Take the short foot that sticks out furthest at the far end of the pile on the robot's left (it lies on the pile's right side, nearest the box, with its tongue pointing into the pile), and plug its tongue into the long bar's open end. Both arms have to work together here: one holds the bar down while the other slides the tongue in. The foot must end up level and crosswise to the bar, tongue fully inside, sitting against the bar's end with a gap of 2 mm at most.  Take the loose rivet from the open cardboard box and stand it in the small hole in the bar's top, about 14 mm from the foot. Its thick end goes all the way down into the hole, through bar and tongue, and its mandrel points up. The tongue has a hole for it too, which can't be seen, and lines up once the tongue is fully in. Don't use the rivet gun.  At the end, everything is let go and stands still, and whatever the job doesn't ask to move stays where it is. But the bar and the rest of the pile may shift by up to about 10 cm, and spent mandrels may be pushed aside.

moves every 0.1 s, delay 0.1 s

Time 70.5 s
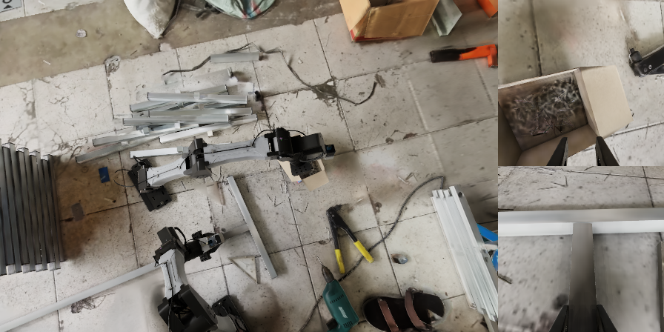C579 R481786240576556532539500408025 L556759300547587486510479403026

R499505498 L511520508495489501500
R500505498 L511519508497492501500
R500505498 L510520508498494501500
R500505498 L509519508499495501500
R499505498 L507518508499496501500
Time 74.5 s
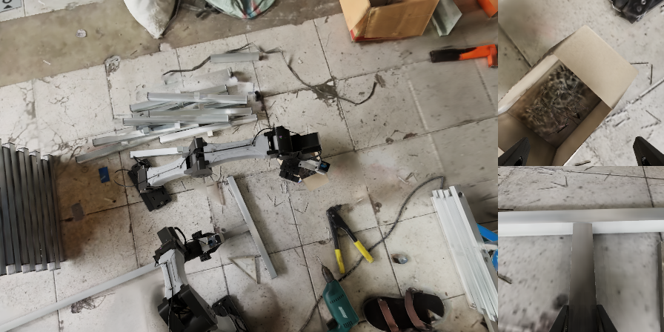C579 R481786240576556532539500408025 L550761301538591485458503410094

R500505498 L483500495515529503500
R499505498 L484500495515528503500
R499505498 L484498495515528503500
R499505498 L483497495514528503500
R500505498 L482496496514529503500
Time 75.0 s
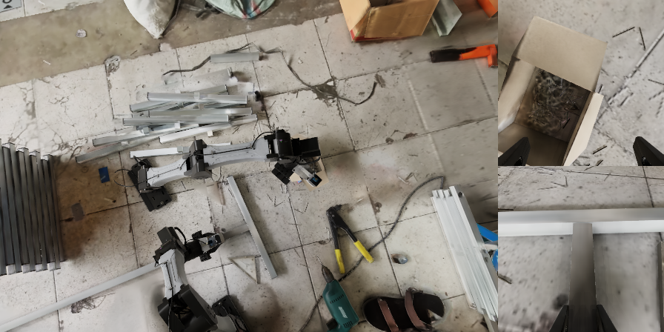C579 R481786240576556532539500408025 L546762299531594489430514430094

R499505499 L483498497513527503500
R499505498 L483500498512525504500
R499505498 L486508498508519505500
R499505498 L488516498504513507500
R500505498 L489523498501508509500
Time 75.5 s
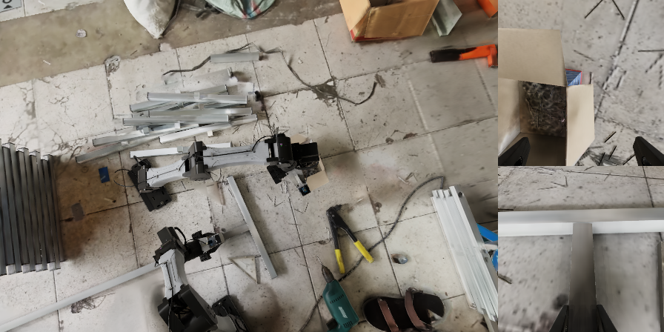C579 R481786240576556532539500408025 L542764298525597492413519454094

R500505498 L490529498499505510500
R499505498 L491535498497503511500
R499505498 L491540498497503511500
R499505498 L491539497496502511500
R500505498 L491536496496502510500
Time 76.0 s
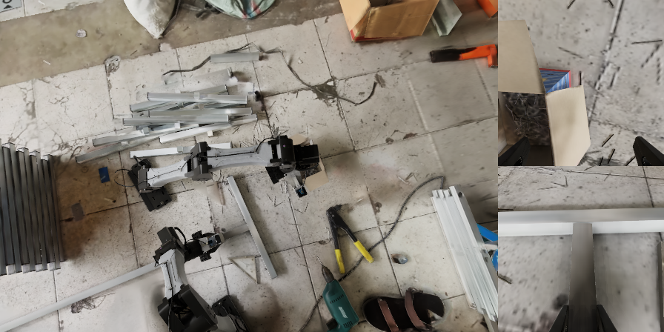C579 R481786240576556532539500408025 L541770298518598491410513459094

R499505498 L494529496496502508500
R499505498 L493529496496501508500
R499505498 L493529497496501508500
R500505498 L494526497496501508500
R500505498 L494527498496501508500
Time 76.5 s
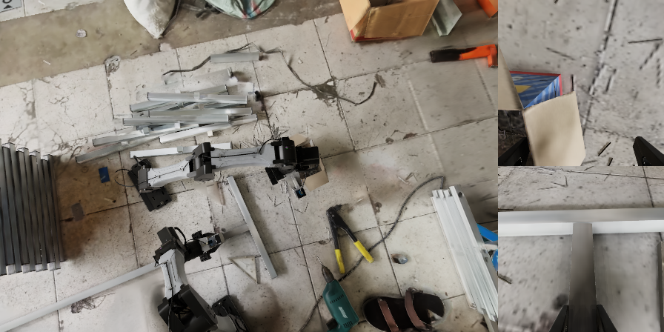C579 R481786240576556532539500408025 L540775297514598490409509459094

R499505498 L494525498496501507500
R499505498 L492522499497501507500
R499505498 L492520499497501507500
R499505498 L492522499497501507500
R499505498 L492524499496500507500
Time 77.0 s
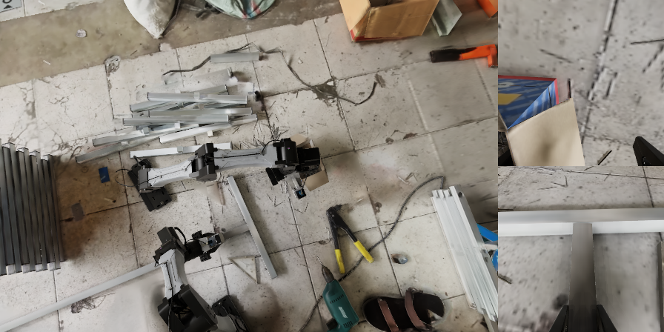C579 R481786240576556532539500408025 L540779297512599489409507460094

R500505498 L493522499496500507500
R499505498 L493521500497500507500
R500505498 L493521500497500507500
R499505498 L492518500497500506500
R499505498 L493514500497500505500
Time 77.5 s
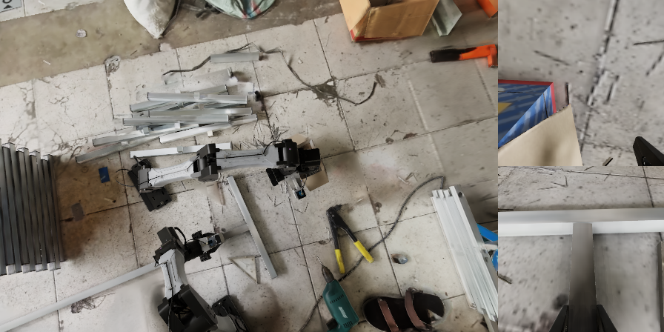C579 R481786240576556532539500408025 L540781296511599488409505460094

R499505498 L492513500497500505500
R500505498 L492513500497500505500
R500505498 L492513501497500505500
R499505498 L494511501498500505500
R499505498 L495509500499500504500
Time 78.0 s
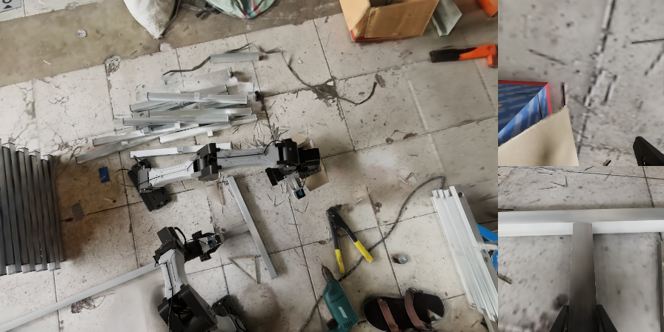C579 R481786240576556532539500408025 L540782297509599486409503459094

R499505498 L497507499499501503500
R499505498 L496505498
R499505498 L496505498
R499505498 L496505498
R500505498 L496505498
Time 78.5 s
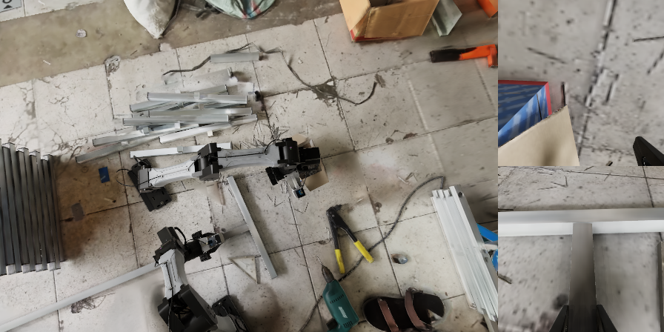C579 R481786240576556532539500408025 L540783297509599486408502460094

R500505498 L496505498
R499505498 L496505498
R499505498 L496505498
R499505498 L497504499
R500505498 L497504499
R499505498 L497505499
R499505498 L498505499
R499505498 L500506499500500501500
R499505499 L502506499501500500500
R500505498 L504507499
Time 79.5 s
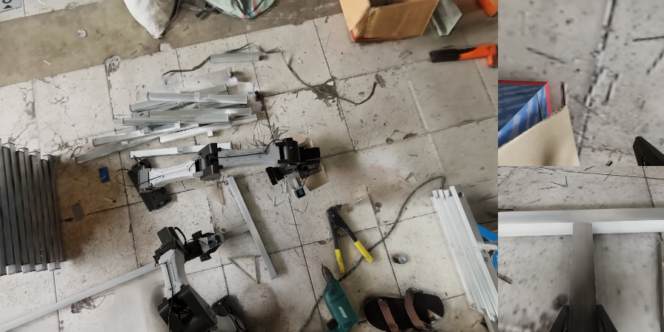C579 R481786240576556532539500408025 L540783297508599486408502460094

R499505498 L505508500501500498500
R499505498 L507508501502499497500
R499505498 L509509501502499497500
R500505498 L512509501503499496500
R499505498 L513510502503499496500
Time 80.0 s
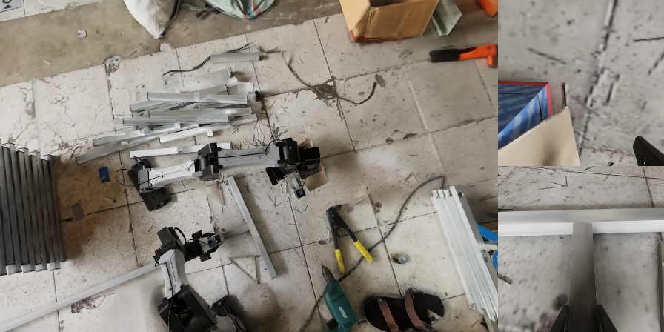C579 R481786240576556532539500408025 L540783297509599486408503460094

R499505498 L514510503503499495500
R499505498 L515511503504499495500
R500505498 L515511503504499495500
R499505498 L515511503504499495500
R499505498 L514511503505499495500
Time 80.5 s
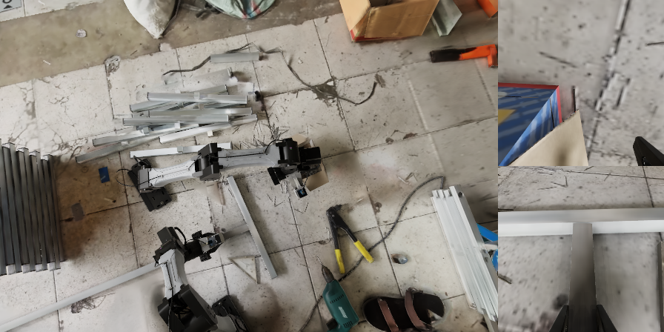C579 R481786240576556532539500408025 L543784297513598486409506460094

R499505498 L514511503505499495500
R500505498 L513511503505499496500
R500505498 L511510503505499497500
R499505498 L511510503505499497500
R499505498 L512510503505499497500
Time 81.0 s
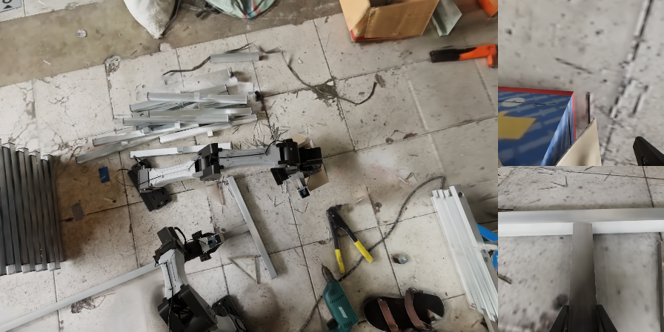C579 R481786240576556532539500408025 L546784298518597487409512460094

R499505498 L511510503505498497500
R500505498 L509510503505498498500
R499505498 L506509503505498499500
R499505498 L505509503504498499500
R499505498 L505509503504498499500
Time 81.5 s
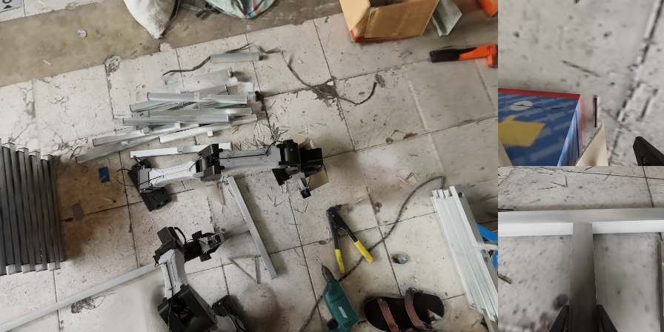C579 R481786240576556532539500408025 L548785298520597488409514461094

R499505499 L505509503504498499500
R500505498 L504509503504498500500
R499505498 L503509503504498500500
R499505498 L503509503504498500500
R499505498 L504509503504498500500
R499505498 L503509503504498500500
R500505498 L504509503504498500500
R500505498 L505509503504498499500
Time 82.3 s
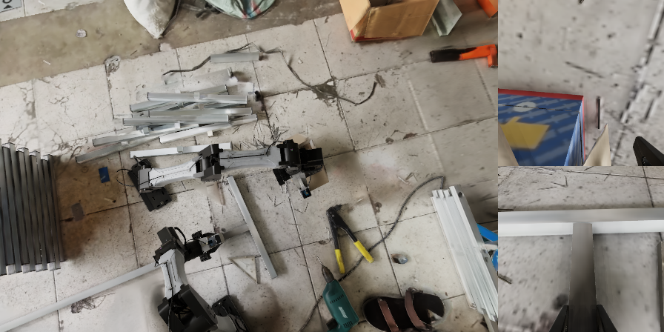C579 R481786240576556532539500408025 L549785298521597489409515461094

R499505498 L507509503505498498500
R499505498 L509510503505498498500
R499505498 L508510504505498498500
R499505498 L508509503505498498500
R499505498 L507507503505498498500
R500505498 L506505503504498498500
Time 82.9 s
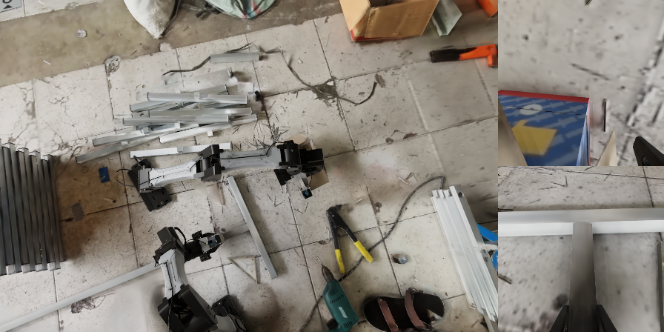C579 R481786240576556532539500408025 L550785298523597490410517461094

R500505498 L504500503504498498500
R499505498 L503495503504498498500
R499505498 L501488503505498497500
R499505498 L501480503505498496500
R500505498 L500468503506498495500
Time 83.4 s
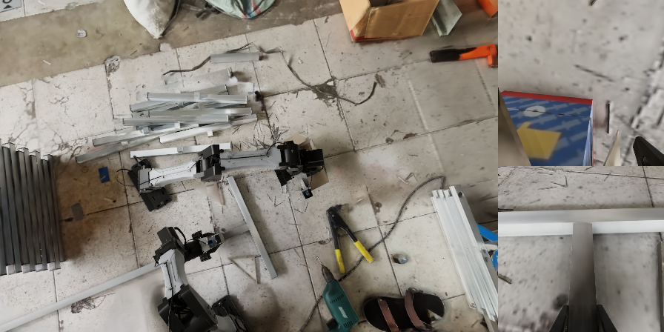C579 R481786240576556532539500408025 L551785298524597491410519461094

R499505498 L499456503506498493500
R499505498 L497444503506498492460
R499505498 L498432503507498489460
R500505498 L503422503506497485460
R500505498 L508427502506497484469
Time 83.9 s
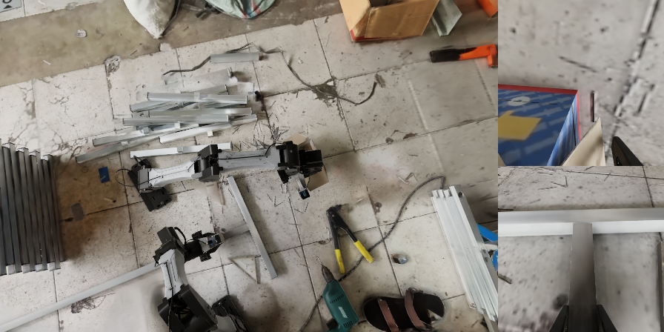C579 R481786240576556532539500408025 L547782298520598493409516462050

R499505498 L508427502505496483479
R499505498 L509437504502490484494
R499505498 L510440504499485485500
R499505498 L513445505496479485500
R499505498 L515449505493475485500
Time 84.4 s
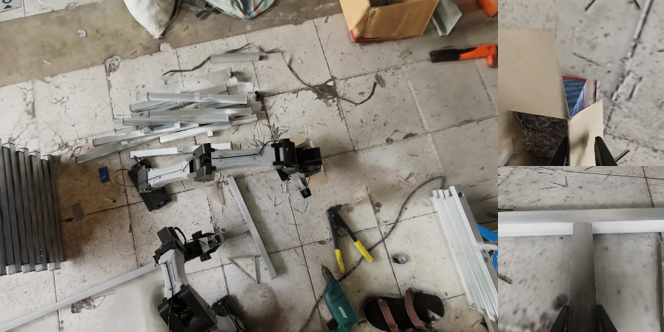C579 R481786240576556532539500408025 L546774298524597494413519455025

R500505498 L517450506491473485500
R500505498 L518451505490472485500
R499505498 L518451506489471485500
R499505498 L519454508489470485500
R499505498 L519455510489469485500
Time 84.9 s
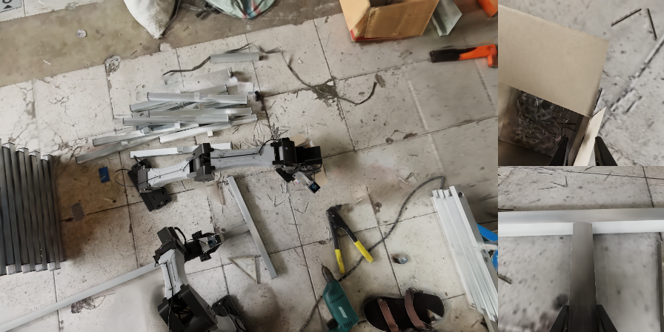C579 R481786240576556532539500408025 L548772298527596492430514430025

R500505498 L520456510489469485500
R499505498 L522457510489469485500
R499505498 L523457510489470485500
R499505498 L524459511489469485500
R500505498 L525461512489468485500
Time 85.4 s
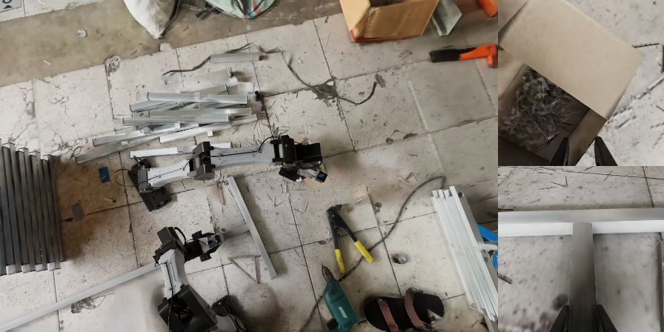C579 R481786240576556532539500408025 L549771298530595489456503410025

R500505498 L525463514489467486500
R499505498 L525465515489467486500
R499505498 L525467516489467486500
R499505498 L526469516489467487500
R499505498 L522469515493474488500
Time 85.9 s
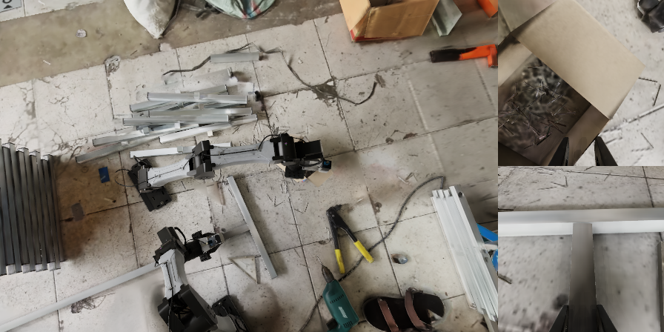C579 R481786240576556532539500408025 L553770299535593486487490401025

R499505498 L522471516494474488500
R500505498 L523473516493473489500
R500505498 L521474516495477489500
R499505498 L520475516496480489500
R499505498 L521476516498482489500
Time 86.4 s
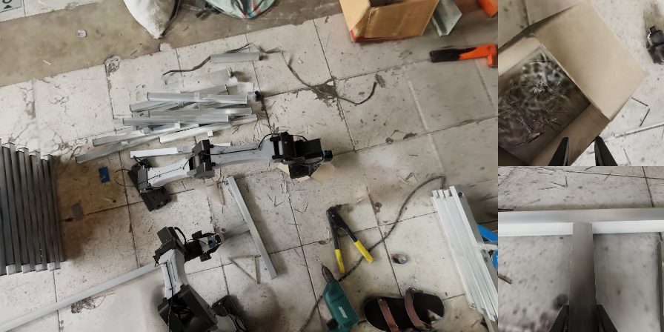C579 R481786240576556532539500408025 L554770299538591486510481402025

R499505498 L520476516500485489500
R500505498 L520476516502489488500
R499505498 L519476515503492488500
R499505498 L519476515504493488500
R499505498 L519476515504494488500
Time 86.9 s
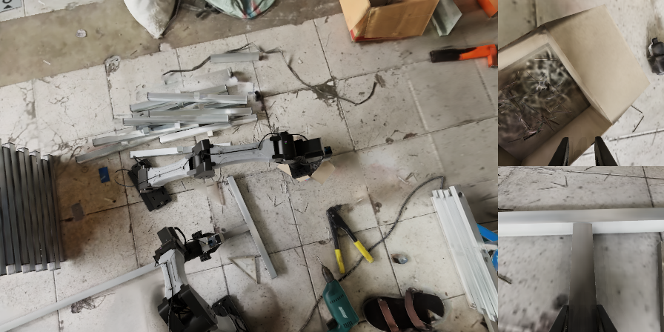C579 R481786240576556532539500408025 L555770300539591485520476405025

R499505498 L519476515504494488500
R500505498 L518477514504495488500
R500505498 L515478512504496490500
R499505498 L512480509504498491500
R499505498 L507480502502500493500
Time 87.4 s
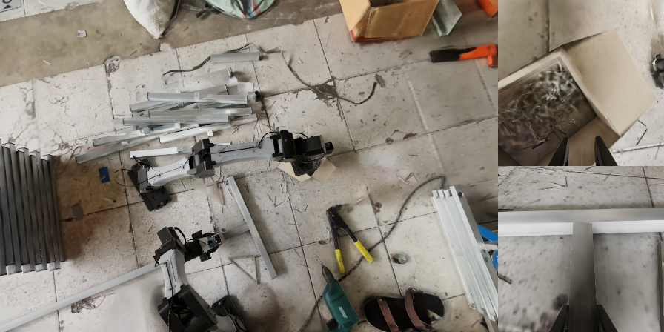C579 R481786240576556532539500408025 L558769304544589490525477406025

R499505498 L504482496501502495500
R499505498 L500485494500502497500
R499505498 L499489494
R500505498 L498494495
R500505498 L498499496
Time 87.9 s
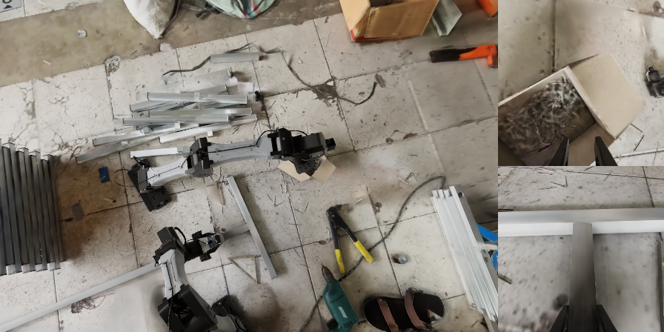C579 R481786240576556532539500408025 L560764305550586492524477406025

R499505498 L498502497
R499505498 L498503498
R499505498 L498503499
R500505498 L498503499
R499505498 L498503499
R499505498 L498503499
R499505498 L498503499
R500505498 L499502499
R500505498
R499505498
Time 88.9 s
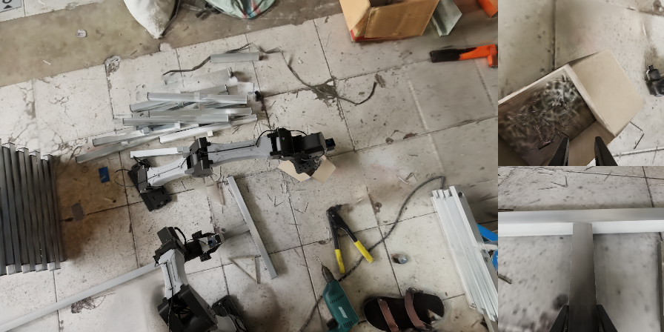C579 R481786240576556532539500408025 L559764305549587492524478406025

R499505498
R499505498 L502499499
R499505498 L502499499
R499505498 L502498501501498499500
R499505498 L502498502502496499500
R500505498 L502496505505490498500
R500505498 L502495508507485496500
R500505498 L502493512509481495500
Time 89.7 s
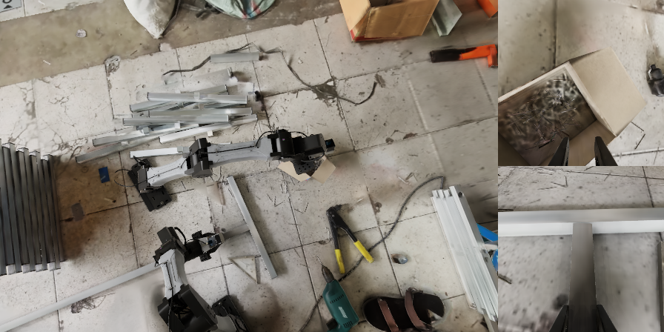C579 R481786240576556532539500408025 L559765305548587493525479406025

R499505498 L505489515511478493500
R499505498 L507486519512477492500
R499505498 L506488520512475492500
R499505498 L503490520512475493500
R499505498 L502491521512474493500
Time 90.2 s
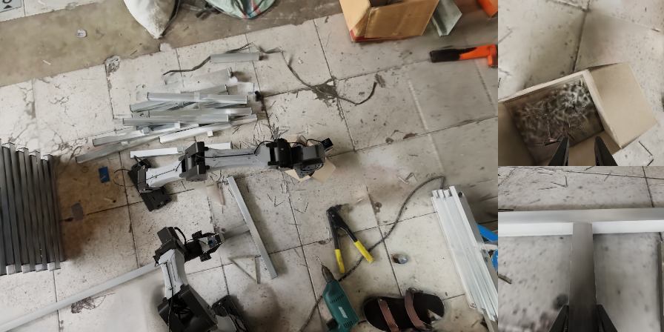C579 R481786240576556532539500408025 L559763307551585516545490411025

R499505498 L501490521512474493500
R499505498 L500491522512474493500
R500505498 L501493522512475494500
R499505498 L501498522511477495500
R500505498 L501514520508481498500
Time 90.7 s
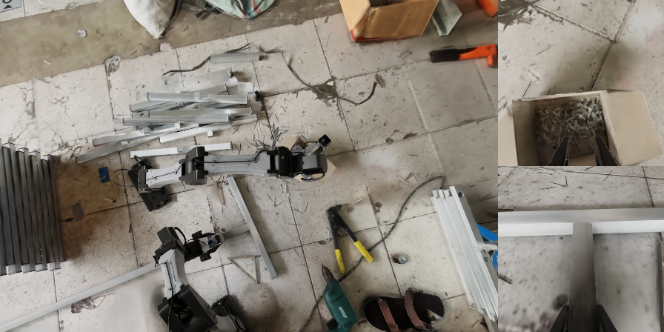C579 R481786240576556532539500408025 L560756311551577539565496424025

R499505498 L499535518506485503500
R499505498 L500548516503490506500
R499505498 L502550514502493506500
R499505498 L503547514501494504500
R500505498 L504545513501495503500
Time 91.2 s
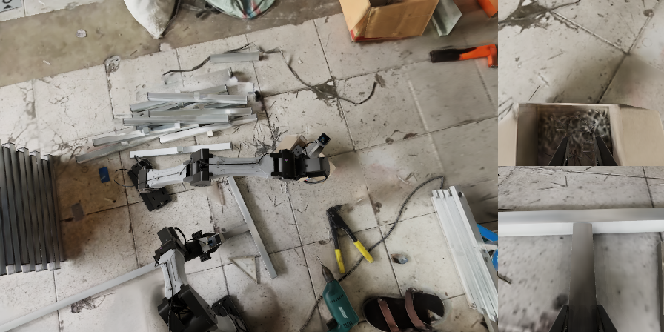C579 R481786240576556532539500408025 L561761314547575547572498431025

R500505498 L502540512501495503500
R499505498 L502540512501495503500
R499505498 L501540513501495503500
R499505498 L500537513501496503500
R499505498 L499538513501496504500
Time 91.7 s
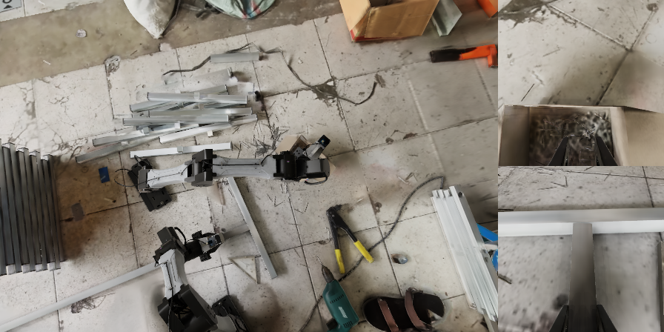C579 R481786240576556532539500408025 L562766314547574547572498431025

R499505498 L499537513501496504500
R500505498 L500535513501496503500
R499505498 L499537512501496504500
R499505498 L498538512501496504500
R499505498 L498538512501496504500
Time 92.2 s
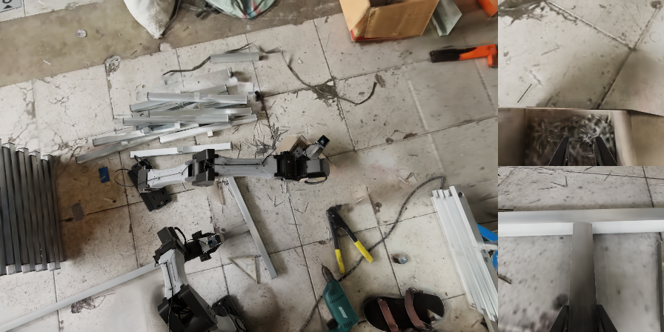C579 R481786240576556532539500408025 L563769315547574547573497431025

R500505498 L497537512501496504500
R500505498 L497535512501496504500
R499505498 L497532512501496504532
R499505498 L497531511501496504532
R499505498 L497530511501496504516
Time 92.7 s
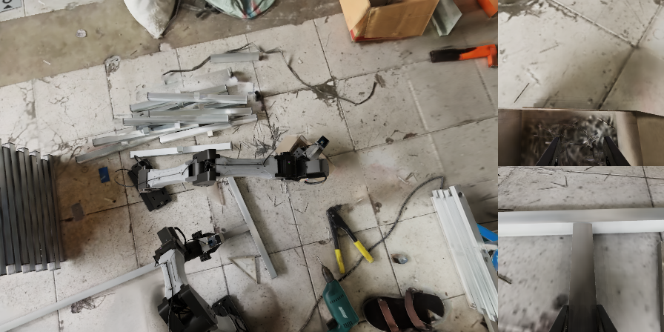C579 R481786240576556532539500408025 L563771315547574548573498432048

R500505498 L496530511501496504500
R499505498 L496529511501496504500
R499505498 L496526510501496504500
R499505498 L497517508501497503514
R500505498 L499507502501499501514
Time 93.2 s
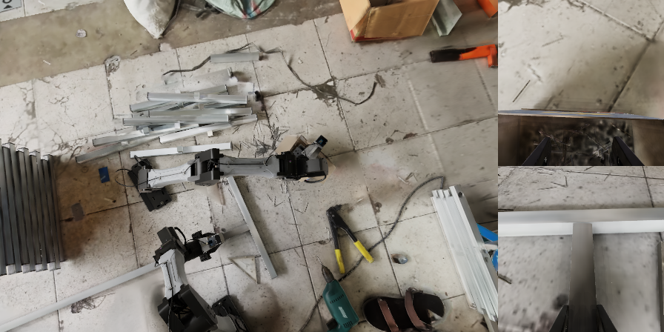C579 R481786240576556532539500408025 L563778318543576549575500434059

R500505498 L499499498500500500508
R499505498 L500498497
R499505498 L500499498
R499505498 L500498498
R499505498 L500499498
R499505498 L500498499
R500505498
R500505498
R499505498
R499505498
R499505498
R499505498
R499505498
R499505498
R500505498
R500505498 L499497500
R499505498 L499496500
R499505498 L499494499
R499505498 L500492499500501500500
R499505498 L500490499
R499505498 L500489498500504500500
R500505498 L500488497500507500500
R500505498 L500488495500511500500
R499505498 L500488492500515500500
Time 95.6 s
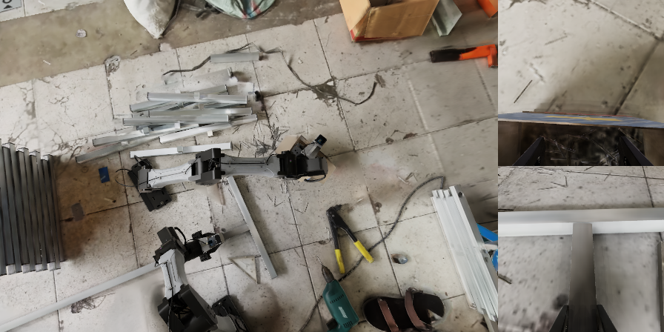C579 R481786240576556532539500408025 L562779318543576549575501434066

R499505498 L501488489500517500500
R499505498 L502488489500518500500
R499505498 L503488490500518499500
R499505498 L504488490500519499500
R500505498 L504488490500519499500
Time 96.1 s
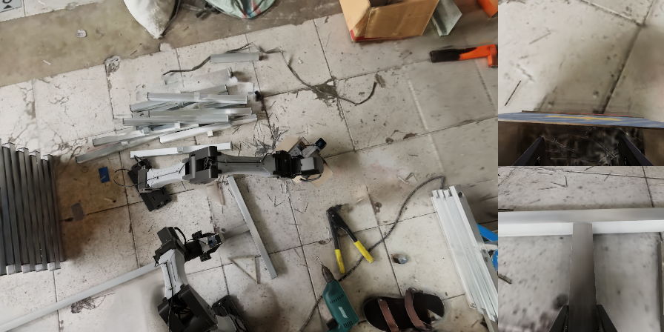C579 R481786240576556532539500408025 L562779316549576542564501423066

R500505498 L504488490500520499500
R499505498 L504488490500520499500
R499505498 L503489489500520499500
R499505498 L503490490501518498500
R499505498 L503490490501517498500
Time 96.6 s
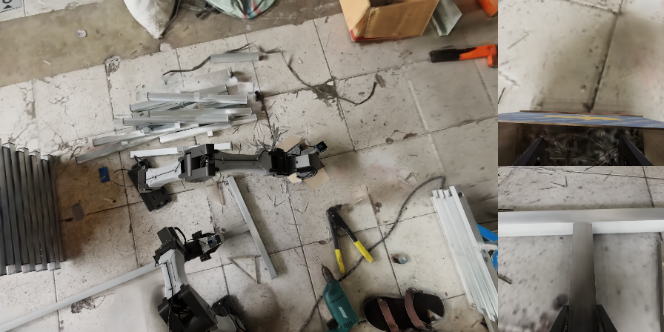C579 R481786240576556532539500408025 L562780313555577532550500413066

R499505498 L503492492500514498500
R499505498 L503494494500511499500
R500505498 L502496495501509499500
R500505498 L501498496501508499500
R499505498 L501500496501507499500
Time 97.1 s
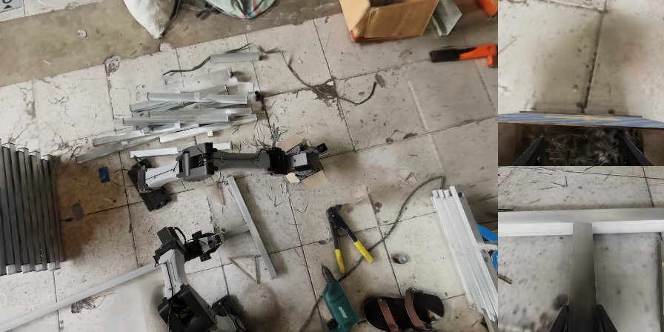C579 R481786240576556532539500408025 L562779312559576528543500410066

R499505498 L501502496500507499500
R499505498 L500503496500506500500
R499505498 L500504496500506500500
R499505498 L500504496500506501500
R500505498 L500504496500506501500
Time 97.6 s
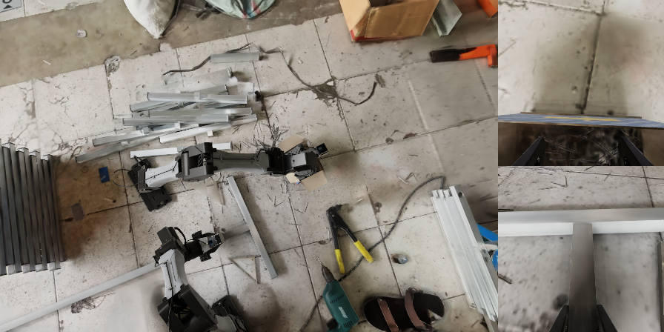C579 R481786240576556532539500408025 L563779312560575527542500409066

R500505499 L500504496500506501500
R499505498 L500504496500506501500
R499505498 L500504496500506501500
R499505498 L499504496500505501500
R499505498 L498505497500504501500
R499505498 L498505497500503502500
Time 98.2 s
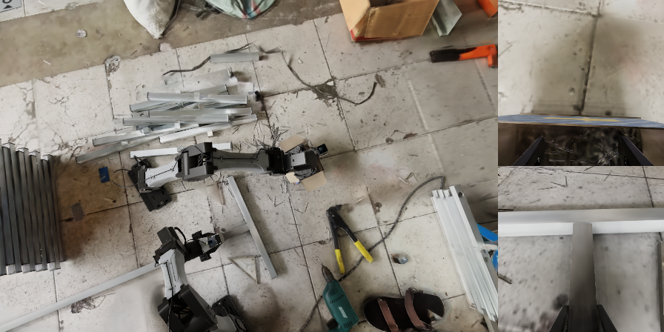C579 R481786240576556532539500408025 L563779312561575526539500408067

R499505498 L498505497500503502500
R500505498 L498505497499502502500
R499505498 L497505498
R499505498 L497505498
R499505498 L497504498
